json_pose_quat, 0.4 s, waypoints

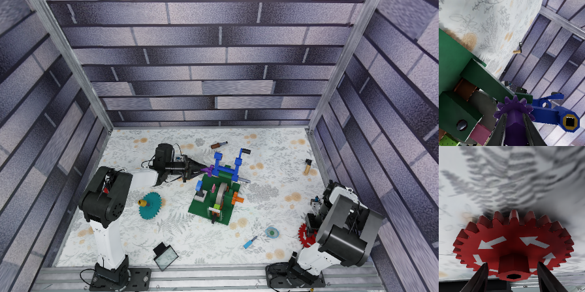R 135 -423 32, -26 3 -97, -14 -99 0, 56. L 390 24 125, 14 -95 -28, 51 -17 84, 20. Camera -115 -36 903, 63 -1 -78, -2 -100 0
{"right": {"position": [0.135, -0.423, 0.032], "rotation": [0.007, -0.989, 0.069, 0.130], "gripper": 0.056}, "left": {"position": [0.390, 0.024, 0.125], "rotation": [0.591, 0.759, 0.254, -0.103], "gripper": 0.020}}

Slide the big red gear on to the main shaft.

{"right": {"position": [0.134, -0.424, 0.028], "rotation": [0.005, -0.990, 0.066, 0.127]}, "left": {"position": [0.385, 0.020, 0.126], "rotation": [0.593, 0.759, 0.244, -0.112], "gripper": 0.000}}
